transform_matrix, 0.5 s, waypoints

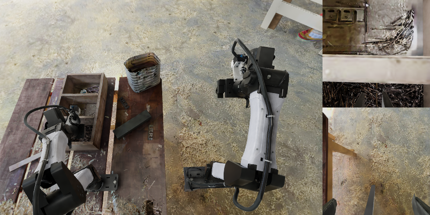R 279 -308 301, 48 0 -88, -2 -100 -1, 92. L 238 351 56, 44 3 -90, -1 -100 -4, 19. Camera -90 -29 866, 47 -2 -88, -4 -100 0
right matrix: 0.878 -0.016 0.479 0.279 -0.019 -1.000 0.002 -0.308 0.478 -0.010 -0.878 0.301; gripper: 0.092
left matrix: 0.896 -0.011 0.443 0.238 -0.029 -0.999 0.035 0.351 0.443 -0.044 -0.896 0.056; gripper: 0.019

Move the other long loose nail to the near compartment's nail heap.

right matrix: 0.877 -0.015 0.480 0.279 -0.018 -1.000 0.002 -0.308 0.480 -0.010 -0.877 0.301
left matrix: 0.943 -0.015 0.332 0.228 -0.008 -1.000 -0.023 0.346 0.332 0.019 -0.943 0.025
